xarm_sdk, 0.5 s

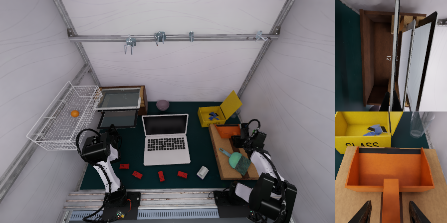R 317 -396 119, 77 -1 -64, 0 -100 2, 49. L 427 436 111, 97 25 -2, 1 5 100, 5. Camera -134 52 890, 66 0 -75, -1 -100 0
right.set_servo_cartesian([317.0, -396.4, 118.8, 178.3, -50.4, 1.2])
right.set_gripper_position(443)
left.set_servo_cartesian([426.7, 435.8, 110.8, 91.2, 2.4, 104.7])
left.set_gripper_position(42)

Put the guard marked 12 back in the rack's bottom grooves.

right.set_servo_cartesian([292.8, -390.3, 140.5, 182.1, -48.1, -1.9])
right.set_gripper_position(453)
left.set_servo_cartesian([447.8, 439.5, 111.2, 89.6, 2.4, 104.1])
left.set_gripper_position(0)
